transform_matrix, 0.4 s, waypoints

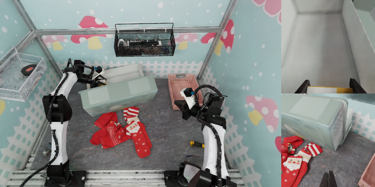R 298 -265 278, 66 67 -34, 71 -71 -1, 0. L 544 161 166, 20 -83 -52, -97 -24 0, 53. Camera -120 -78 881, 62 0 -78, 0 -100 0
right matrix: 0.248 0.708 0.662 0.298 0.237 -0.706 0.667 -0.265 0.939 -0.009 -0.343 0.278; gripper: 0.000
left matrix: 0.121 -0.971 0.204 0.544 -0.506 -0.237 -0.829 0.161 0.854 -0.003 -0.521 0.166; gripper: 0.053

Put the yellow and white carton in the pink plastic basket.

right matrix: 0.251 0.707 0.661 0.298 0.236 -0.707 0.666 -0.265 0.939 -0.011 -0.345 0.277
left matrix: 0.120 -0.971 0.208 0.540 -0.429 -0.239 -0.871 0.145 0.895 0.015 -0.446 0.217; gripper: 0.042
